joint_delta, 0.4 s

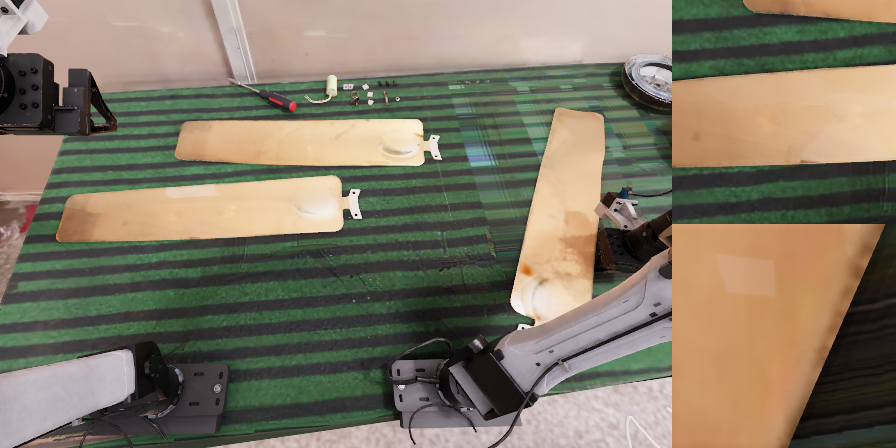R joints -59 119 80 -53 0 -50, 194 -546 18, -2 2 -100, -15 -99 -2, 0. L joints 12 78 96 -84 6 11, 276 272 309, 43 0 -90, 0 -100 0, 95. Camera -5 -33 587, 46 -2 -89, -2 -100 1

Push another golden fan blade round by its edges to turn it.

R578443420530492588500
